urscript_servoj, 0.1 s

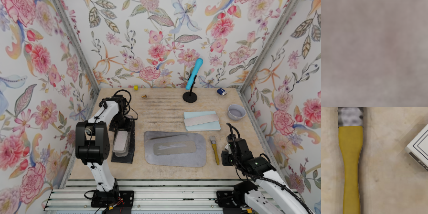R joints 19 39 26 -47 11 17, 187 -274 83, 53 -2 -85, -3 -100 1, 39. L joints -1 106 81 -68 0 2, 330 295 84, -4 1 -100, -6 -100 -1, 75. Camera -124 67 863, 64 1 -77, 0 -100 -1
servoj([0.3242, 0.6786, 0.4546, -0.8222, 0.1867, 0.3008]) # right
rq_move(145) # right
servoj([-0.0225, 1.8505, 1.4168, -1.1786, -0.0013, 0.0336]) # left
rq_move(46) # left

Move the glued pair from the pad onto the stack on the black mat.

rq_move(147) # right
servoj([0.0117, 1.8681, 1.3706, -1.0885, -0.0003, -0.0210]) # left
rq_move(60) # left
